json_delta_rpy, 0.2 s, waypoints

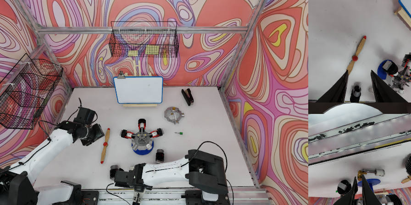R 89 -3 41, 32 1 -95, 24 97 9, 9. L 271 233 125, 36 -10 -93, 45 -85 27, 48. Camera -124 -58 881, 64 0 -77, -1 -100 0

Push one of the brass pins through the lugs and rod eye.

{"right": {"position": {"x": 9.3, "y": 2.1, "z": 19.3}, "rotation": {"roll": 17.4, "pitch": 2.5, "yaw": -16.9}, "grip": 0.06}, "left": {"position": {"x": 0.0, "y": -0.3, "z": 0.4}, "rotation": {"roll": -0.2, "pitch": 0.2, "yaw": 0.7}}}
